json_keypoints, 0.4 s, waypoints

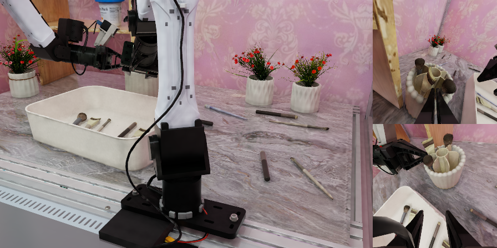R 353 -16 138, 55 52 -66, 51 -83 -24, 42. L 468 95 132, 42 -90 -16, -84 -45 30, 4. Camera -438 -509 378, 84 38 -39, 41 -91 0
{"right": {"points": [287.3, -78.9, 217.1, 337.2, 9.1, 145.7, 368.3, -41.9, 131.0]}, "left": {"points": [418.3, 202.9, 151.3, 458.0, 90.1, 135.7, 478.4, 100.8, 128.5]}}

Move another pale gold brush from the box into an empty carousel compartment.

{"right": {"points": [217.0, -83.5, 187.8, 269.6, -40.6, 84.0, 273.9, -102.3, 79.2]}, "left": {"points": [416.5, 203.4, 140.9, 454.9, 90.6, 121.8, 475.4, 101.8, 113.3]}}
